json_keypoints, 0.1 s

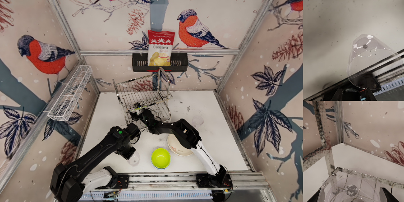R 458 200 121, 74 67 -8, 67 -74 1, 70. L 122 210 125, -4 2 -100, -57 -82 1, 29. Camera -111 62 898, 64 0 -77, -1 -100 -1
{"right": {"points": [369.3, 119.4, 131.5, 427.7, 233.0, 121.2, 488.2, 166.3, 121.7]}, "left": {"points": [126.9, 207.4, 244.9, 108.2, 189.5, 125.1, 136.5, 229.9, 124.8]}}

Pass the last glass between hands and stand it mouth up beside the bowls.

{"right": {"points": [337.0, 96.8, 146.1, 414.5, 191.6, 143.5, 445.4, 153.7, 143.5]}, "left": {"points": [127.0, 207.4, 244.8, 108.0, 189.2, 125.1, 136.7, 230.2, 124.8]}}
